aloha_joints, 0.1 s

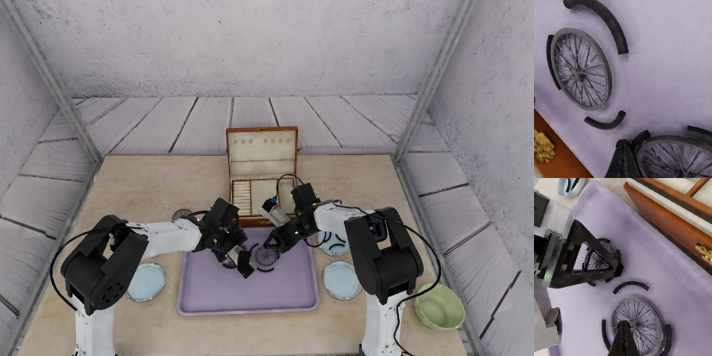R joints 20 112 66 -25 -43 -18, 338 -67 50, 0 72 -70, 70 -50 -51, 0. L joints -36 115 67 -13 12 109, 348 6 16, 27 -45 -85, -44 73 -52, 0. Camera -120 -51 869, 66 -2 -75, -1 -100 1
[-0.636, 1.999, 1.170, -0.228, 0.208, 1.909, 0.00, 0.344, 1.952, 1.157, -0.443, -0.748, -0.311, 0.00]

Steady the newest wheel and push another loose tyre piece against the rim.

[-0.628, 1.992, 1.172, -0.176, 0.247, 1.924, 0.00, 0.354, 1.966, 1.141, -0.409, -0.753, -0.293, 0.00]
